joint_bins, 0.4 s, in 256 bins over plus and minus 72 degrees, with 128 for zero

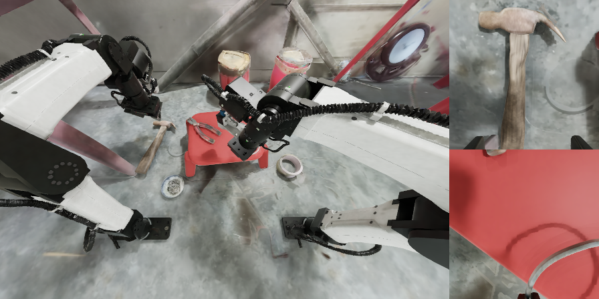R joints 49 96 91 -71 1 3, 237 -44 192, 18 17 -97, 71 -70 0, 4. L joints -7 109 106 -79 -11 1, 388 297 189, 16 16 -97, -10 -98 -18, 61. Camera 41 5 564, 47 0 -88, 0 -100 -1

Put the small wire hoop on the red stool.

138 148 148 128 129 132 0 131 129 127 130 128 133 163
